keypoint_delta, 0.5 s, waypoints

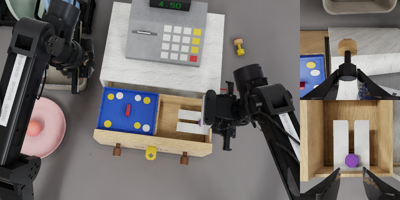R 178 752 161, -33 94 4, 14 0 99, 30. L -139 696 295, 25 95 20, 1 -21 98, 22. Camera 907, 2 96 28, 100 -2 0

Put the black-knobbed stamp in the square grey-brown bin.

R500500500499500495500501504 L449558542458507492458500534
